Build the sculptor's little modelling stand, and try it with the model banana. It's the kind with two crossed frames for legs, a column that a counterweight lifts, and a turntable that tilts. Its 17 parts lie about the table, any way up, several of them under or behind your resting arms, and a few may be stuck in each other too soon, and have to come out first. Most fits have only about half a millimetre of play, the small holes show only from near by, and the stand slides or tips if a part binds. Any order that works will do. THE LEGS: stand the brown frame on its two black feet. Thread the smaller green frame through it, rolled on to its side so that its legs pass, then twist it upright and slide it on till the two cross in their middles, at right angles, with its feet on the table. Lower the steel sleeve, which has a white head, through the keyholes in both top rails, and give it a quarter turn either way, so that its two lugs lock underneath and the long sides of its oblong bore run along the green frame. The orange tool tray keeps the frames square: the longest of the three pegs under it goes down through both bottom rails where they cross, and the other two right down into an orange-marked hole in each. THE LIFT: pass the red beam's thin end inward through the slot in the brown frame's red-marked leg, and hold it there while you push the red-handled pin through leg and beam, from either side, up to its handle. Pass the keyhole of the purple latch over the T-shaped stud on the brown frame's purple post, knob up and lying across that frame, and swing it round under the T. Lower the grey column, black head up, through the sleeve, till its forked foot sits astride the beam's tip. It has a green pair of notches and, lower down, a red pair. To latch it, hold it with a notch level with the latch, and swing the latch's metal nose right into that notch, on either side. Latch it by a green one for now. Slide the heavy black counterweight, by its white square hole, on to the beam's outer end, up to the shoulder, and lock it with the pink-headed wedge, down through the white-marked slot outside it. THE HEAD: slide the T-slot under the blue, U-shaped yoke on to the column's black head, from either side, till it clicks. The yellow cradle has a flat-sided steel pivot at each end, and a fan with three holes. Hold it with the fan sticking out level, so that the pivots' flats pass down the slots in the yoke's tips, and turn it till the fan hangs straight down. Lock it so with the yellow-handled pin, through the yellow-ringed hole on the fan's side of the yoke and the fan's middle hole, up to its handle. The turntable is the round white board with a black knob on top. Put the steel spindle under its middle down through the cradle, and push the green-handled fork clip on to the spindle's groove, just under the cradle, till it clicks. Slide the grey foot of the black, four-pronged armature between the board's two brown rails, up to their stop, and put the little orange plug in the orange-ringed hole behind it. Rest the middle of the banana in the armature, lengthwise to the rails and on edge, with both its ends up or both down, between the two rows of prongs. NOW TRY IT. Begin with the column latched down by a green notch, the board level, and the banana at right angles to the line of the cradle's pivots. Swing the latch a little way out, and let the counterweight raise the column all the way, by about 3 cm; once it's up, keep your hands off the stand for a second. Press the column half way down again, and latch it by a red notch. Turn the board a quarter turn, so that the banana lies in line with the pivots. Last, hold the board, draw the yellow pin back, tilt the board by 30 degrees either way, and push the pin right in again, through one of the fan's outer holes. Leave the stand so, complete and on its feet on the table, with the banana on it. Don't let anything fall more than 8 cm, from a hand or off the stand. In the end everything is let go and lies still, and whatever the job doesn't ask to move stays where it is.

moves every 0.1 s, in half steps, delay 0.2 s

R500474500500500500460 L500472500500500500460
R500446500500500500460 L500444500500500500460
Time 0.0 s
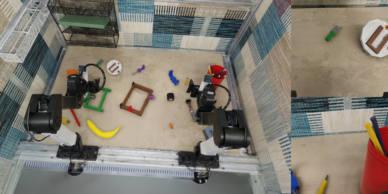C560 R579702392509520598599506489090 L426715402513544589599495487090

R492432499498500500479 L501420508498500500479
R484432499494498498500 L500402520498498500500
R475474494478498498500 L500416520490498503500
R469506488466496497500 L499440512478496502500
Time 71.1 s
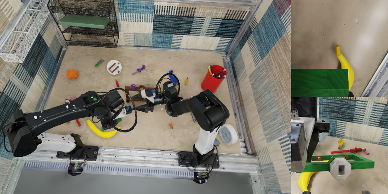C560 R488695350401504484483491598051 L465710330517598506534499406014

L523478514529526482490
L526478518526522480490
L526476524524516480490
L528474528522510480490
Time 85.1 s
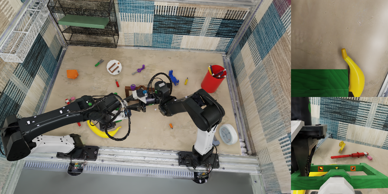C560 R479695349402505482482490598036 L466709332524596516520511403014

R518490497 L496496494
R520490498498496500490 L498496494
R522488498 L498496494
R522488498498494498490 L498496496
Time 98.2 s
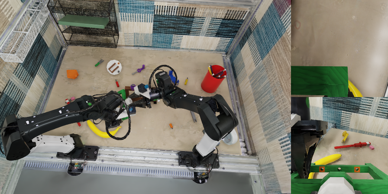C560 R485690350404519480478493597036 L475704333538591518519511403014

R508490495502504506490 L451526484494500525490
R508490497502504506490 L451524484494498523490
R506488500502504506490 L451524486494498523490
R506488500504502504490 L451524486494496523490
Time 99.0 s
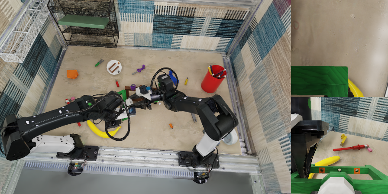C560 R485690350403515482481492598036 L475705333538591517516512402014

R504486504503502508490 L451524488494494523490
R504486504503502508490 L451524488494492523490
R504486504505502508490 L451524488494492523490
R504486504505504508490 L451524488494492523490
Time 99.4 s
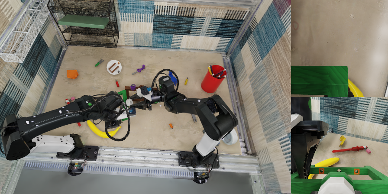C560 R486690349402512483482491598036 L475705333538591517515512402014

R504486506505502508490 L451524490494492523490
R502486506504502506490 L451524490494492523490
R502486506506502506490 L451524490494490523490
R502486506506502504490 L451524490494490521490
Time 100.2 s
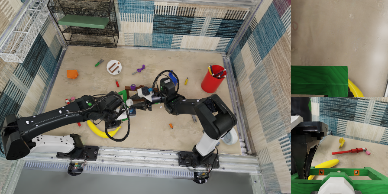C560 R486690349402510484483492598036 L475705333538591517515512402014

R502486506506500504490 L451524490494490521490
R502486506506500504490 L451524490494490521490
R502486506506500504490 L451526490494490521490
R502486506506500504490 L451524490494490521490
R502486506506500504490 L451524490494490521490
R502486506506502506490 L451524490494492521490
R502486506507502507490 L451524490494490521490
R505486508509504507490 L451524490494490521490
R505486508509504509490 L451524490494490521490
R505486508509504509490 L451524490494490521490
R505484508509504509490 L451524490494490521490
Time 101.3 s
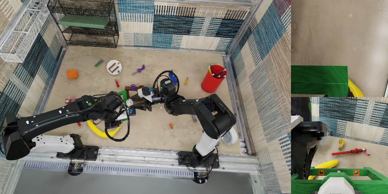C560 R486691349402508485484491598036 L475705333538591517515512402014

R505482508509504507490 L451524490494490521490
R505482508508502505490 L453524492494490521490
R505482508508502503490 L453524492494490521490
R505480508508500501490 L453524492494490521490
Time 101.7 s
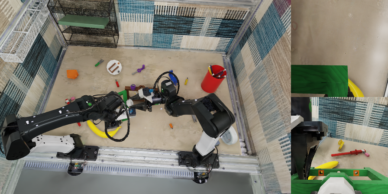C560 R486691349401506485485491598036 L475705332538591517514512402014

R505480508508500501490 L453524492494490521490
R505480508508500499490 L453524492494490521490
R507480507508500497490 L453524492494490521490
R507480507510500497490 L453524492494490521490
R507480507510498497490 L453524492494490521490
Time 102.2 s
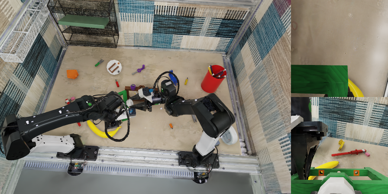C560 R486691349401507485484492598036 L475705332538591517514512402014

R507480507510498497490 L451524492494490521490
R506480506510498495490 L451524490494490521490
R508480505510498495490 L451524490494492523490
R508480505510498495490 L451526490494492523490
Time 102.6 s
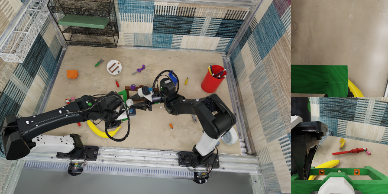C560 R486691349402509484483494598036 L475705333538591517515512402014

R508482503512498497490 L449526488494492523490
R506482504510498497490 L447526488492492523490
R506482502510498495490 L447528486492492525490
R506484502510496495490 L447528486492492525490
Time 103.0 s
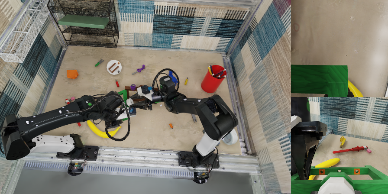C560 R486690350402512483483494598036 L476704333539590518516512402014

R508484501510496495490 L445528486492494525490
R508484499510496495490 L445528486492494525490
R508484499510496495490 L445528484492496527490
R510484497508496495490 L442530483492496527490
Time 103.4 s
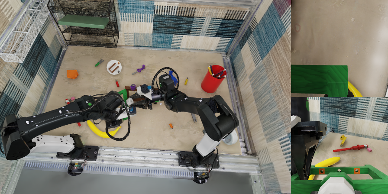C560 R486690350403514483482495598036 L476704333540590518517512402014

R510484497508496495490 L442530483492496527490
R514482497508498497490 L440530483492496527490
R518480497506498502490 L440530483492496529490
R520478498506498504490 L440532483492496529490
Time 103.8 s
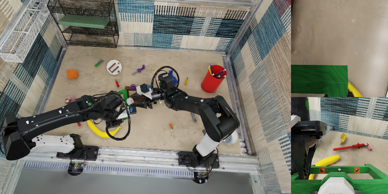C560 R486689350403516482481494598036 L477704334540590518518512402014

R522476498506498504490 L438532481492496529490
R526476498506500506490 L436534481490496529490
R528474498506500506490 L436534481490496531490
R528472498506500506490 L434536479490494531490
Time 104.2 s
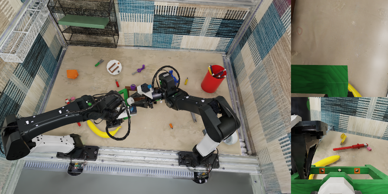C560 R487689351403516482481493598036 L477703334541589519517513402014

R530472498505500508490 L430538480491494533490
R528474498504500506490 L428540480489492533490
R524476498502498506490 L428540480489492533490
R522476498 L424542478489492535490
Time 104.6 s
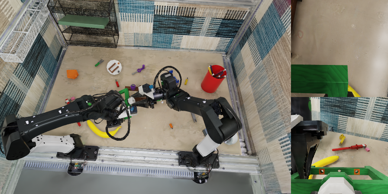C560 R489688350403515483482492598036 L478703334543588519516513402014

R520476498 L424542478489492535490
R518478497504498504490 L422544478487492537490
R518478497504498504490 L422544476487490537490
R518478497504498504490 L422544476487492537490
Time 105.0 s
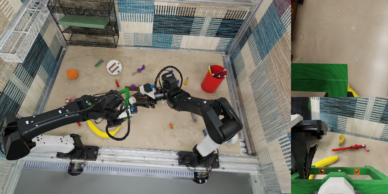C560 R489688351402514484483493598036 L479702334544588519516513402014

R518478497504498504490 L422544478487490537490
R518478497504498504490 L422544476487492537490
R518478497504498504490 L422544476487492537490
R516478497504498504490 L422544476487492537490
R518478497504498504490 L422544476487490537490
R516478497504498504490 L422544476487490537490
R516478497504498504490 L422544476487492537490
R508484497506498502490 L422544476487490537490
R502488496506500500490 L422544476487490537490
R498490496506500498490 L422544476487490537490
R494494496506500498490 L422544476487490537490
R490496497506502496490 L422544478487490537490
R486494497510502495490 L424542478489490535490
R482492497513502493490 L426542480489492535490
R484490497514500495490 L428540482491492533490
R488488499514500495490 L430538481491492533490
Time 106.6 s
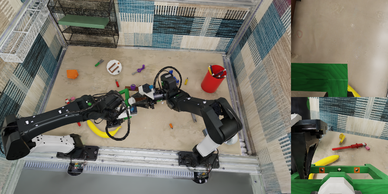C560 R488688350403516484483494598036 L478703334542589518516513402014

R490486497514500497490 L434538481490494531490
R492486497514500499490 L434538483490494531490
R492486499514500499490 L436536483490494531490
R494484498514498499490 L436536483492494529490
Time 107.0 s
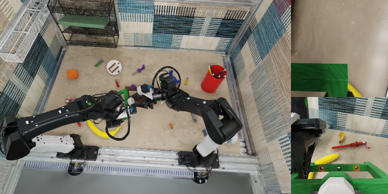C560 R487689350403518485483494598036 L477703334541589518517512402014

R494484498514498499490 L438536483492494529490
R494484498514498499490 L436536483492494529490
R494484498512500501490 L438536483490494529490
R494484498512500501490 L438536483490494529490
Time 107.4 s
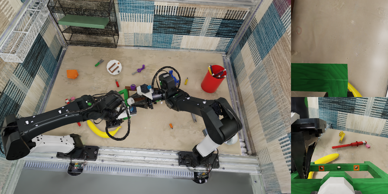C560 R487689350403518485483494598036 L477703334541589518517512402014

R494484498512500501490 L438536483490494529490
R494484498512500501490 L438536483490494529490
R494484498514500501490 L438536483490494529490
R494484498514500501490 L438536483490494529490
R494492498506500502490 L438536483490494529490
R494502498500500504490 L438536483490494529490
R494502498 L438536483490494529490
R492500499 L438536483492494529490
R492500499504498504490 L441534485492494529490
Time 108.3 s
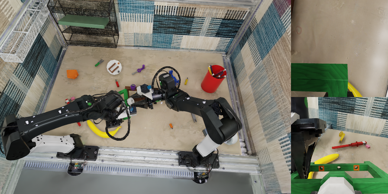C560 R487689350403517485483494598036 L477703333540590518517512402014

R494498498506498506490 L443534485492494527490
R494500496506498506490 L442534483492494527490
R494498496506498506490 L444532482492494525490
R494498496509498507490 L445532484492494525490
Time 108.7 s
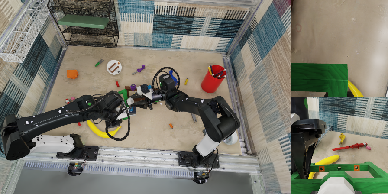C560 R487690350402515484483495598036 L476704333539590518517513402014

R496498498509498507490 L447532484492494525490
R496498498511498507490 L449532484492496525490
R496496498510498505490 L455528488494496521490
R498494498510498505490 L459524487493496519490
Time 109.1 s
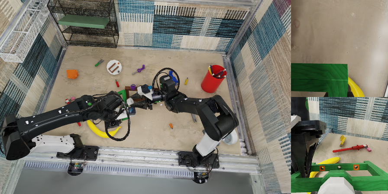C560 R487690350402513484483496598036 L474704333537591518517512402014

R498492498510498501490 L461524487493496517490
R500490498510498499490 L461524487493496517490
R500490500510498497490 L461524487493496517490
R500490500510496497490 L461522487493496517490
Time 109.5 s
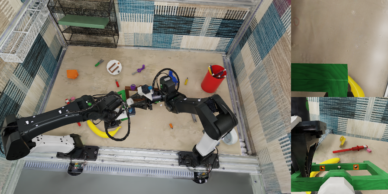C560 R486690350402511484483496598036 L474705333536592518517513402014

R500488498510496495490 L461522487493496517490
R502486498510496495490 L461522487493498517490
R504486498510496495490 L461522487493498517490
R506486498510496495490 L461522487493498519490
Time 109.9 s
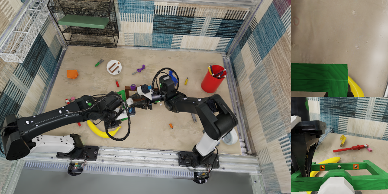C560 R486690350402513483482496598036 L474705333536592518518512402014

R506486498508496495490 L461522487493500519490
R506486496507496493490 L461522487493500519490
R506484496507496493490 L461522485493500519490
R508484495507496493490 L461522485493500519490
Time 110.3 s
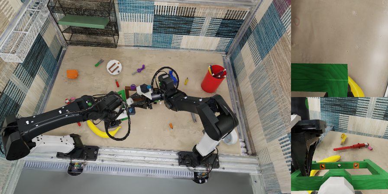C560 R486690351403515482481496598036 L474705333536592518518512402014

R508484495506496494490 L461522485493500519490
R508484495506494494490 L459522485493500519490
R507484493506494494490 L459524483493500519490
R509484493504494494490 L459524483494502521490
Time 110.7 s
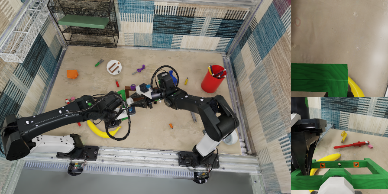C560 R486690351403518481480496598036 L474705333536591519519512403014

R509484491504496498490 L457524483494502521490
R509484491 L456524481494502521490
R509486491504498502490 L456524481494502521490
R511486491504498504490 L456524481494502521490
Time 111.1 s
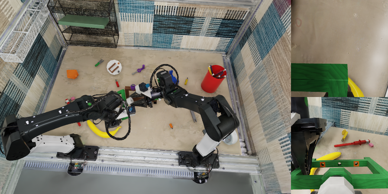C560 R486690351404520480479496598036 L474705334537591519520512403014

R511486491504500506490 L456524481494502521490
R511484491504500506490 L456524481494502521490
R511484491504500506490 L457524483494502521490
R509484493504500506490 L457524483494500521490
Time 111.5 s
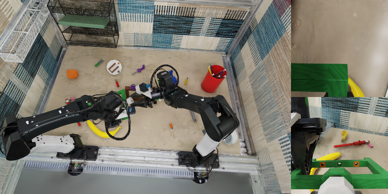C560 R486690351404519481480495598036 L474705334537591519519512403014

R509484493505500508490 L459524483494500521490
R510484495505500508490 L459524483492498521490
R510482495505500508490 L459524483493498519490
R510482497505500508490 L459524485493498519490
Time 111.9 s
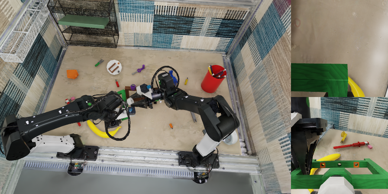C560 R487690351403517482481494598036 L474705333537591518518512402014

R508482497505500508490 L459524485493498519490
R508482497505500510490 L459524485493496519490
R508482497505500510490 L459524485493496519490
R508480499505500510490 L459524487493496519490
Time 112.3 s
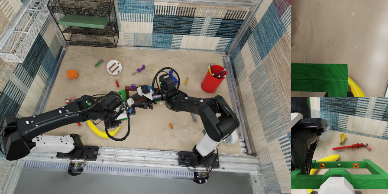C560 R487690350403515483482493598036 L474705333537591518517513402014

R508480501505500510490 L457524487493494519490
R506480502505500510490 L457524487493494519490
R506480502507500509490 L457524487491494519490
R506480502507500509490 L457524487491492519490
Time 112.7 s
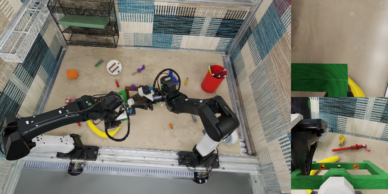C560 R488690350402512484484493598036 L474705333537591518515513402014

R506480504507500509490 L457524489493492519490
R504480504507498507490 L457524489493492519490
R504480504507498507490 L455524490493492519490
R504480504506498506490 L457524489493492519490
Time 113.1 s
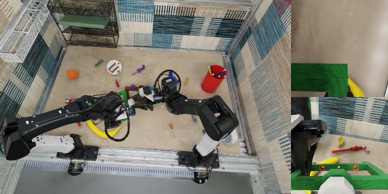C560 R488690350402510485484493599036 L475705333537591517515512402014

R504480504508498505490 L457524489493492519490
R504480504508498505490 L457524489493492519490
R504480504508498505490 L457524489493492519490
R504480504508498505490 L457524489493492519490
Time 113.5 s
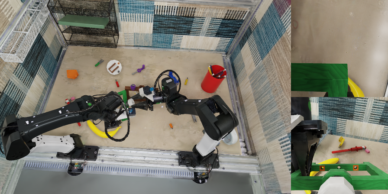C560 R488690350402510485484493599036 L474705333537591517515512402014

R504480504508498505490 L457524489493492519490
R504480504508498505490 L457524489493492519490
R504480504508498505490 L457524489493492519490
R504480504508498505490 L457524489493492519490
R504480504508498505490 L457524489493492519490
R504480504509500507490 L457524489493492519490
R506480504509500509490 L457524489493492519490
R506480504509500509490 L457524489493492519490
R506480506509502511490 L457524489493492519490
R506480506509502511490 L457524489493492519490
R506478506509502511490 L457524489493490519490
